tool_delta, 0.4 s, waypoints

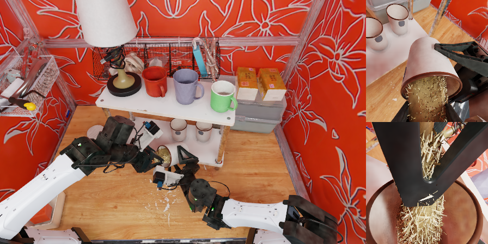R -31 635 383, -41 -5 91, 45 -88 15, 73. L -90 608 359, 68 68 29, 58 -25 -78, 39. Camera 882, -1 76 64, 100 1 0

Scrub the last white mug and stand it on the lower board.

R500500500500500500489 L500493496483499407491
